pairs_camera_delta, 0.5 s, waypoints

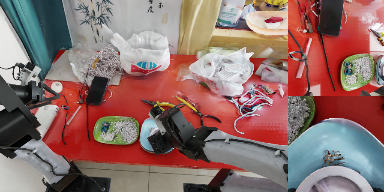R 57 147 716, -36 9 93, 82 -45 36, 81. L -322 9 665, 59 13 80, 79 -33 -52, 53. Camera 699, 0 -60 -80

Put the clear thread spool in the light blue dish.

R: position x=-1 y=-1 z=+7 rotation rx=+1.7 ry=+0.1 rz=+1.3 grip=-40 | L: position x=+0 y=+0 z=+0 rotation rx=+0.0 ry=-0.1 rz=+0.1 grip=+1
